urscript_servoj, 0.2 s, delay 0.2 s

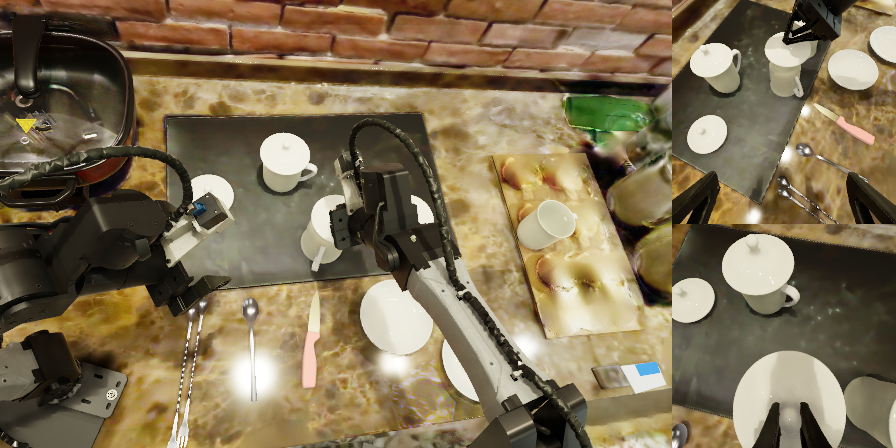R joints 35 99 80 -33 -1 -1, 374 -42 165, 49 37 -79, 60 -80 0, 16. L joints -42 52 59 -50 0 0, 200 129 254, 55 -49 -68, -67 -74 0, 92. Camera 1 14 862, 45 -7 -89, 25 -95 20
servoj([0.6111, 1.7246, 1.3937, -0.5772, -0.0164, -0.0160]) # right
rq_move(211) # right
servoj([-0.7406, 0.9031, 1.0332, -0.8754, -0.0014, -0.0052]) # left
rq_move(4) # left

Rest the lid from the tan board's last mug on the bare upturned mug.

servoj([0.6201, 1.7355, 1.3254, -0.4879, -0.0007, 0.0030]) # right
rq_move(255) # right
servoj([-0.7390, 0.9008, 1.0497, -0.8911, -0.0025, -0.0015]) # left
rq_move(0) # left
